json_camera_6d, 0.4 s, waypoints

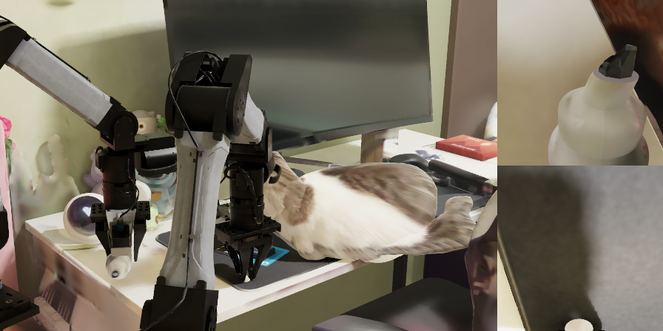R -3 185 1264, 0 96 29, 84 -16 52, 18. L -225 159 1305, 0 95 30, -99 4 -15, 41. Camera 578, 0 -95 -30
{"right": {"position": [-0.003, 0.185, 1.264], "rotation": [-0.538, -0.244, 0.807, 0.843, -0.157, 0.515], "gripper": 0.018}, "left": {"position": [-0.225, 0.159, 1.305], "rotation": [0.151, 0.300, -0.942, -0.988, 0.041, -0.146], "gripper": 0.041}}

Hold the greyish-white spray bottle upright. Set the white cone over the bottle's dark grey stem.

{"right": {"position": [-0.003, 0.185, 1.264], "rotation": [-0.538, -0.245, 0.806, 0.843, -0.155, 0.516], "gripper": 0.004}, "left": {"position": [-0.225, 0.159, 1.305], "rotation": [0.152, 0.300, -0.942, -0.988, 0.043, -0.146], "gripper": 0.028}}
